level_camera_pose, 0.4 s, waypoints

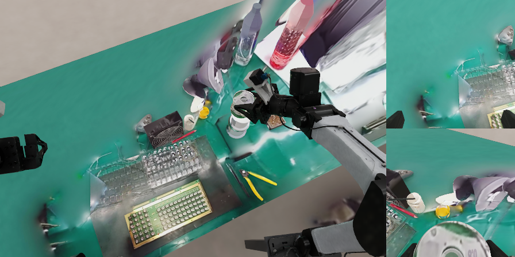R 152 633 385, -72 52 47, 55 1 83, 66. L -372 497 177, -6 88 48, 99 -1 14, 94. Camera 817, 0 91 42, 100 0 0
R538658346428552547555501583066 L407624294494588548599499514094

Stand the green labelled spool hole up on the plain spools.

R539658344429552547556501583025 L407624294494588548599499514095
